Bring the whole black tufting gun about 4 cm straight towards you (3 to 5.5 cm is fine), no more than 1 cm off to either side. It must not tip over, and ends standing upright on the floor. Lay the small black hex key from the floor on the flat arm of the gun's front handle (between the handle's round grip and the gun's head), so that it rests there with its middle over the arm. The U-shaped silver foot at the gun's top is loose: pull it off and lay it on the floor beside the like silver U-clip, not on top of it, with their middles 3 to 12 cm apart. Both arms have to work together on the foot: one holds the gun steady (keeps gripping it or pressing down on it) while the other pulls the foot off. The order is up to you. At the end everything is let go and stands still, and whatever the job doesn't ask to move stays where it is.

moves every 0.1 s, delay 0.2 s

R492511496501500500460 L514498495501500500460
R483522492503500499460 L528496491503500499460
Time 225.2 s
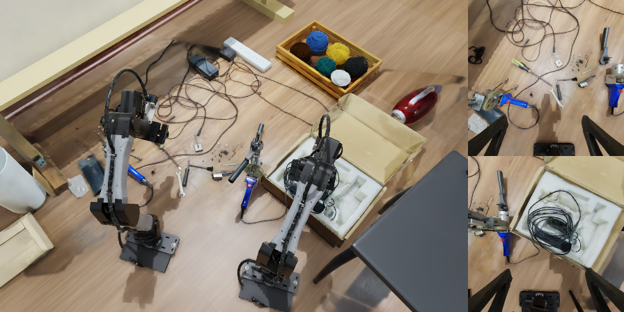C560 R559740371511589544596502472093 L430737410516586548596498471093

R476530488504501499478 L539494486504499499468
R474526489508502498500 L539491485506496498488
R480520494509503497500 L532490489507493498493
R482522496509504497500 L530491492507492497500
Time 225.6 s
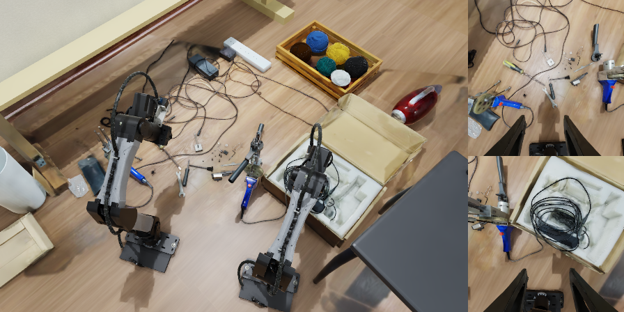C560 R552749367509590543597503474053 L440737406519586547594498465046

R482523497509504497500 L531492493507491497500
R482525496508505498500 L533492494507491497500
R482524495509505498500 L534491493508491497500
R482525495509506498500 L534490495508491497500
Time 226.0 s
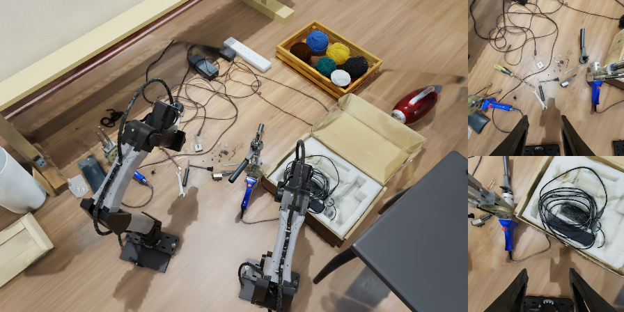C560 R543759363510587548597503476053 L453735401520583551593499464042

R482525495509506498500 L534489497508491497500
R482525495509507498500 L535487498508490497500
R483525495509508498500 L535486497509490496500
R484525495509509499500 L534487495508491496500
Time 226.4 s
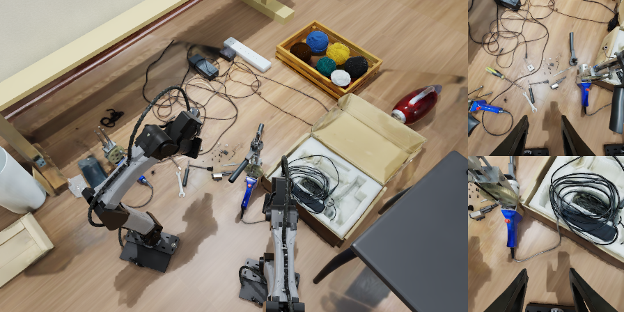C560 R535770359510585552597502477053 L466734396521581555593500464042

R485525496509510499500 L533489494508491497500
R484524498510511499500 L533490495508491498500
R484524499510511499500 L533491495507492498500
R483523503511511499500 L533493496507492498500
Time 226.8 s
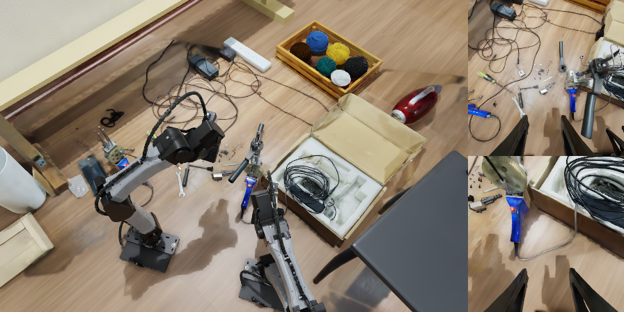C560 R526780355510582556598502479053 L480732392522577560594499466042

R482522507511512500500 L533493496507493498500
R480521510511512500500 L533494496507493499500
R480516516512511501500 L531496498507494499500
R482510520512510502500 L526497500507494500500
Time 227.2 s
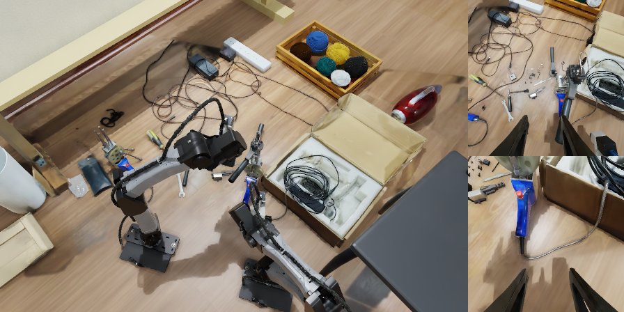C560 R517791354513580559598500478053 L494730389523573564595499468042

R484504522512509502500 L520498501506494500500
R485502519511506502500 L516497502506495500500
R490499514509505502500 L509497502505496500500
R493498512508504501500 L506498502504496501500
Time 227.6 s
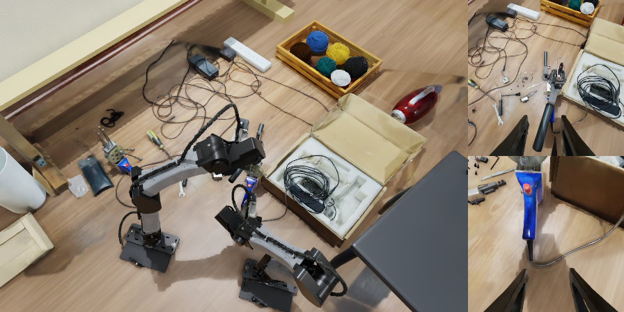C560 R511797357518577561596500472053 L505731387522570568595499470042

R495498510507503500500 L506497502504497501500
R496500509506503499500 L507498502504497501500
R496499509505502498500 L506500501504497502500
R497499509505502498500 L506500501503497502500
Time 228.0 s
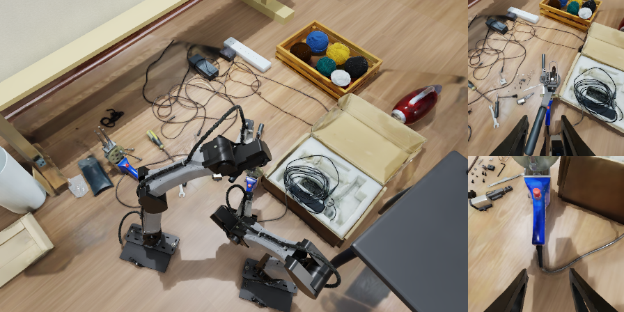C560 R507798360517575564596503471053 L509730387522568569596498471042

R496499508505502498500 L506499501503497501500
R495497508505502499500 L505500502503498502500
R497496507505502499500 L501500502503498502500
R499494506505502499500 L499500502503498502500
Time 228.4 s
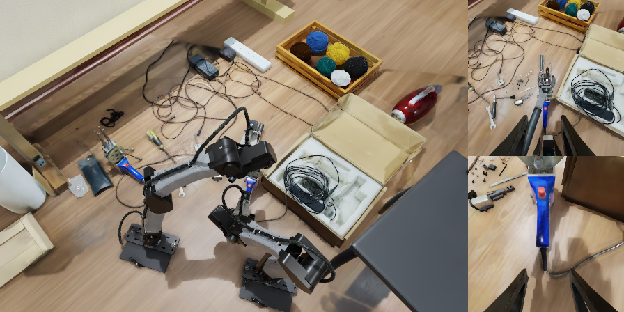C560 R506800362518574564595503470053 L512730387522568570596498471042

R501492505505502499500 L498499502503498502500
R501493504504502499500 L498499502503498502500
R502493504504502498500 L498499502503498502500
R502493504504502498500 L498499502503498502500
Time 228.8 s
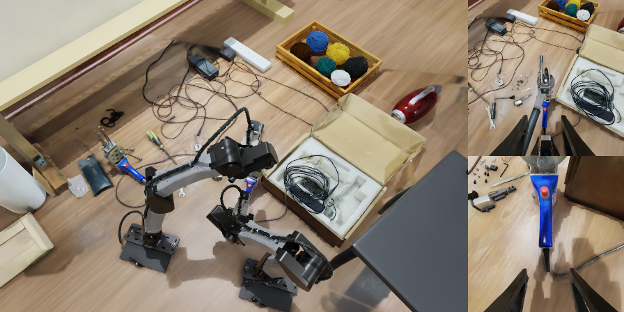C560 R505801362518574565595503470053 L513730387522567571596499471042

R501494504503501498500
R501495503
R501497501
hold
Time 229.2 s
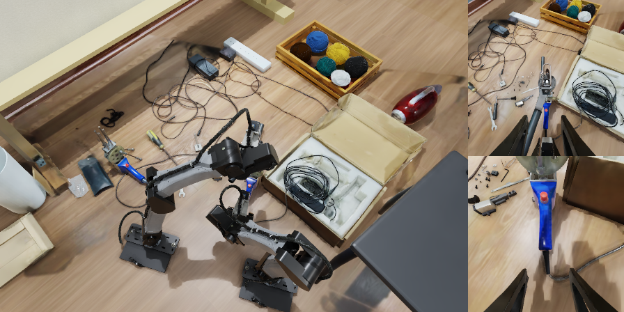C560 R505799363519572567595503469053 L512730387520566572596501473042

hold
hold
hold
hold
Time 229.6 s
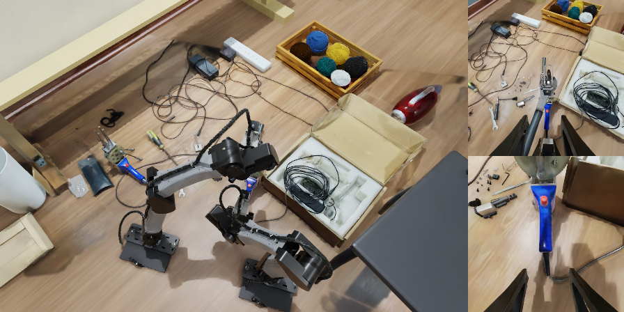C560 R505799364520571567595503469053 L512730387519566573596501473042

hold
hold
hold
R501505511
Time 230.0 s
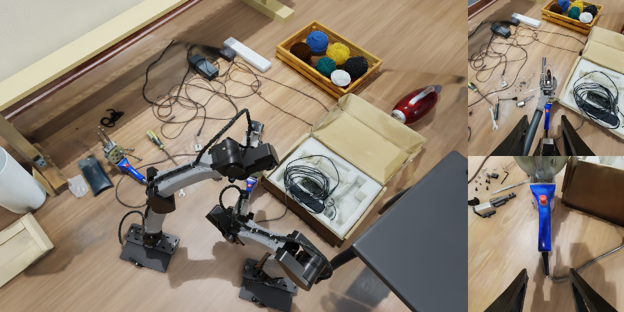C560 R505799363520571567595502469053 L512730387519566573596501473042

R504510521
R506516531500500501500
R504520532
R501520528500497502500
R498518523500496503500
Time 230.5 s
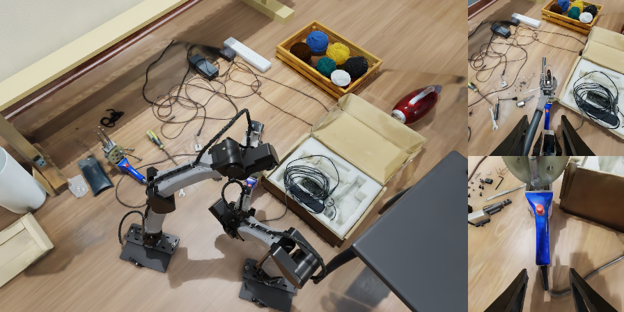C560 R508801370524571567594501465053 L512730387519566573596501473042

R497515519500496503500
R498514516500496503500
R499513513500496503500
R499512509500497502500
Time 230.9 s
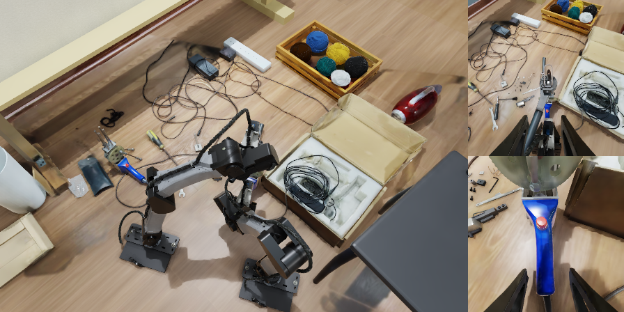C560 R509805377523571567594501466053 L512730387519566573596501473042

R499512507500497502500
R499512506499497502500
R501512506
R502513505
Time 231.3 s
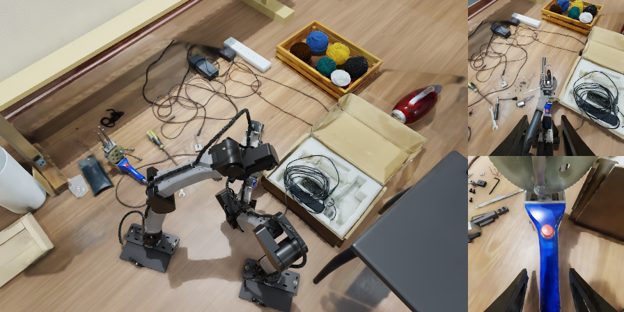C560 R509807380522570567594502467053 L512730387519566573596501473042

R501511504
R500510501
R500508500
R501508499
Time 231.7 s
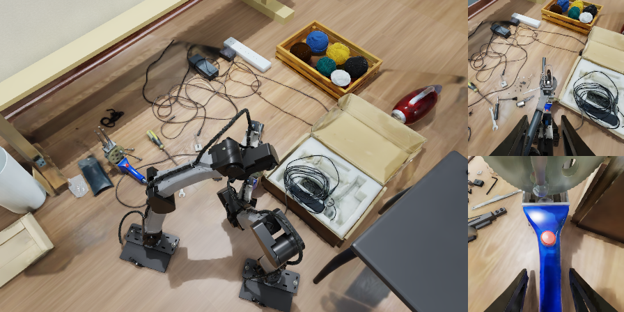C560 R509809382522571567594502467053 L512730387519566573596501473042

R501508498
R501508497
R501507497
R500504499
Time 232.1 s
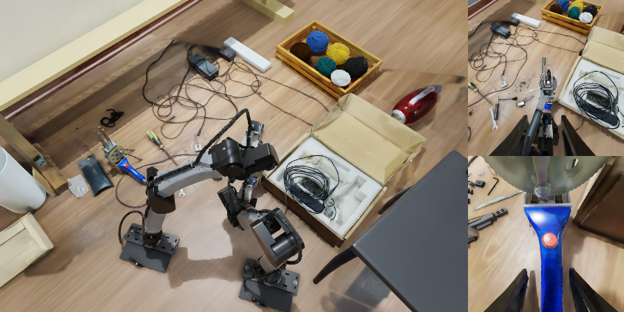C560 R509809382521571568595503468053 L512730387519566573596501473042

hold
hold
hold
hold
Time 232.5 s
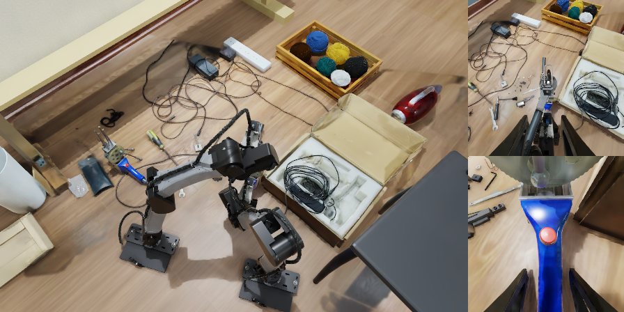C560 R509811382519572567595504469053 L512730387519566573596501473042

R502500499500501500460
R503500499500501500460
R503500499500501500466
R501500499500500500476
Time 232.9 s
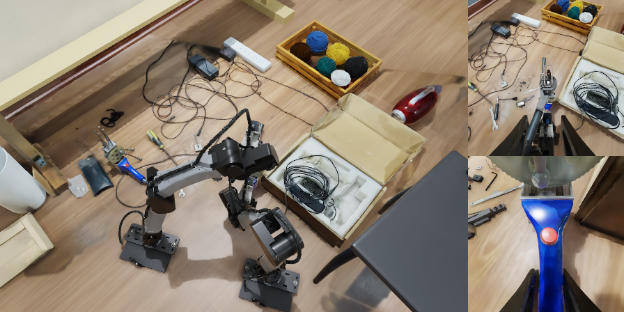C560 R509811382519572567595504469029 L512730387519566573596501473042

R500500496500500500476
R499500494500500500476
R498501488
R497501483500499500490
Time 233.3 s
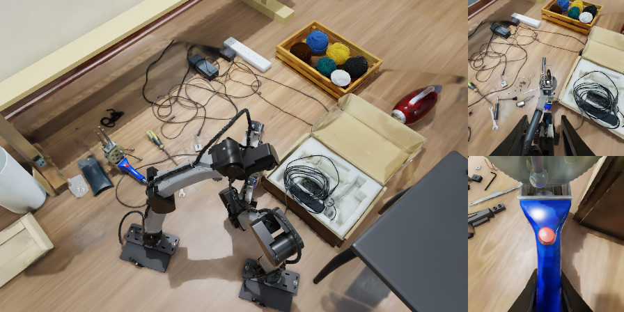C560 R510811382519571567595504469024 L512730387519566573596501473042

R496501480500498499490
R495501480
R496501483
R497501486
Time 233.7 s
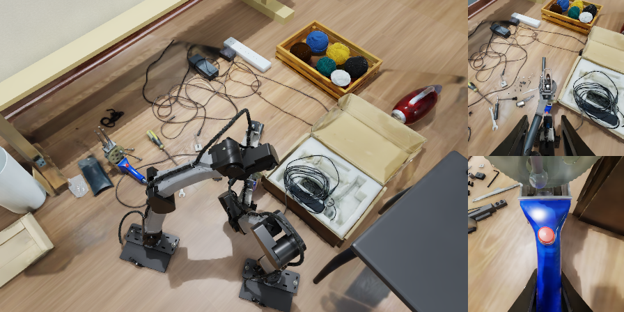C560 R509811379518571568595504470024 L512730387520566573596501473042

R498501486498499499490
R498501486
R497501485
R497501486
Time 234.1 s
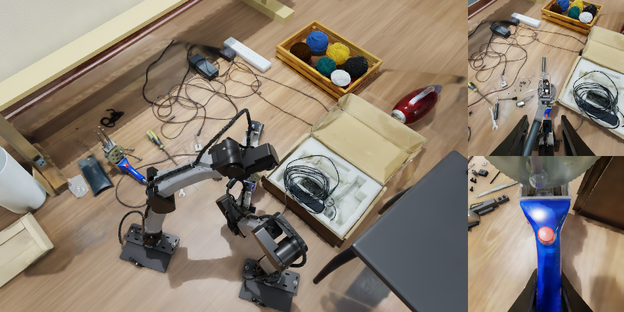C560 R508811376518570569595504471024 L512730387520566573596501473042

R498502487498498499490
R499502489
R499501490
R499501492
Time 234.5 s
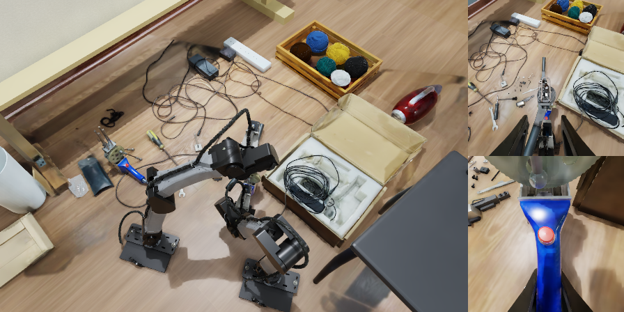C560 R507811374518570569596504471024 L512730387520566573596501473042

R499501492
R499501492
R499501493
R499501494
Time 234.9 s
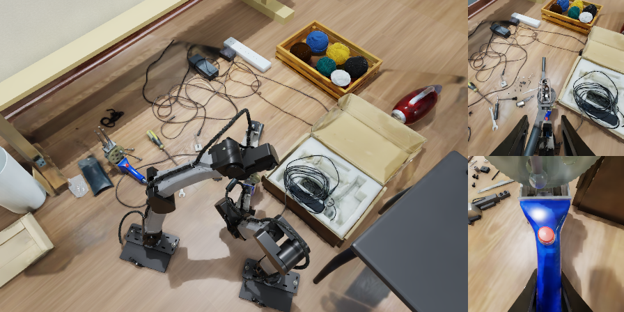C560 R507811374518570569596504471024 L512730387520566573596501473042

R499502496
R499502497
R500502498
hold
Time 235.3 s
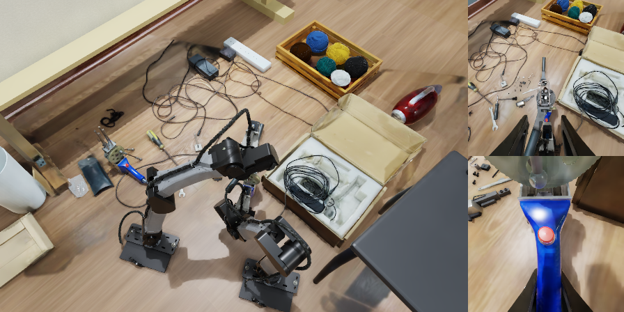C560 R507811373518570569596504472024 L512730387520566573596501473042

hold
L501507505500499500500
L502513509500498500500
L502518512
L500514513500497499500
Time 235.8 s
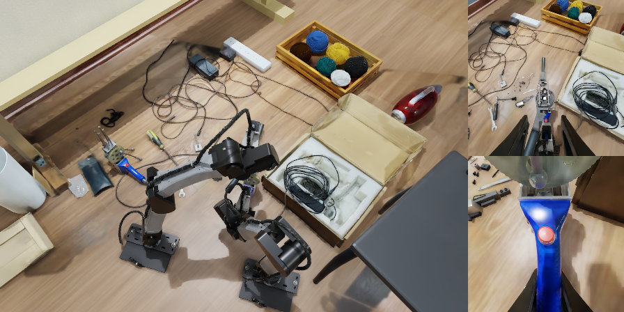C560 R507811373518570569596504472024 L513731387520566573596501473042

L499507513500497497500
L498501511501498496500
L497500509501498497500
L495500507
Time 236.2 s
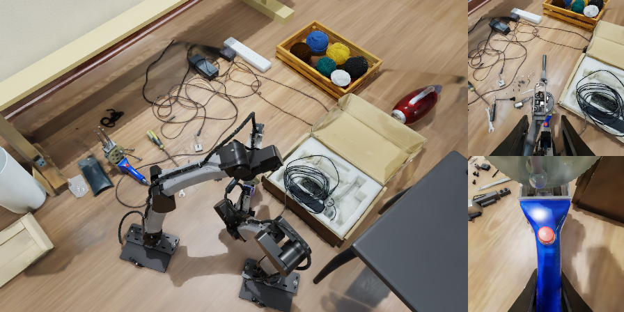C560 R507811373518570569596504472024 L515738390516567573597503475042

L494497506500499497500
L494499507
L493498507501498498500
L493496505
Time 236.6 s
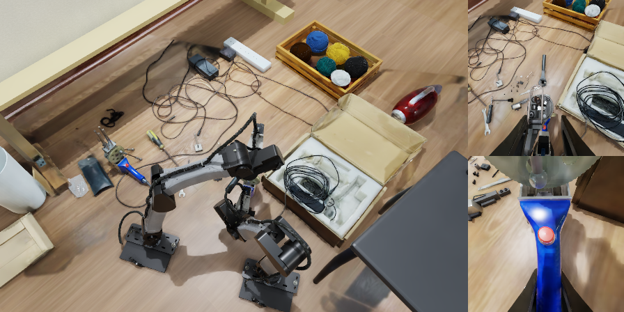C560 R507811373518570569596504472024 L516741392516567573597502476042

L492495503
L492495502
L492495502
L491495502
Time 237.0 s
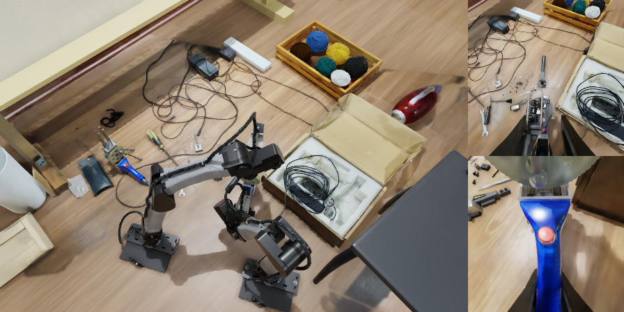C560 R507811373518570569596504472024 L516741393516566573597501477042

L491495502
L492495502
L493495502
L495497501
L497498500
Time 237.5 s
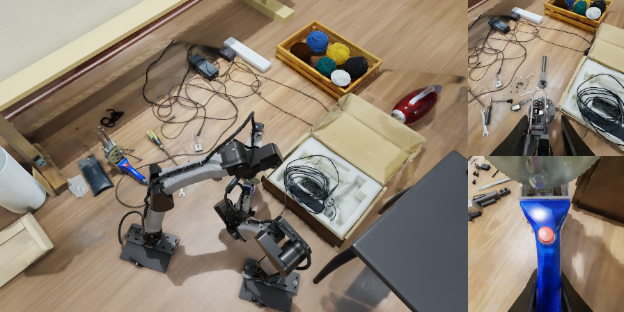C560 R507811373518570569596504472024 L515741394516566573597501477042

hold
hold
hold
L499500500500500500460
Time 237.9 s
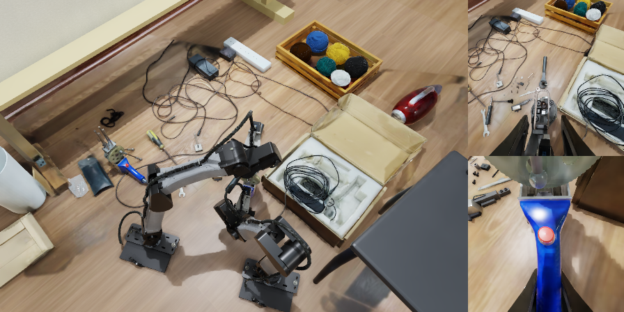C560 R507811373518570569596504472024 L514740394517566573597500478042

L498500501500500500460
L498500501500500500481
L499500500500500500484
L499499500500500500484
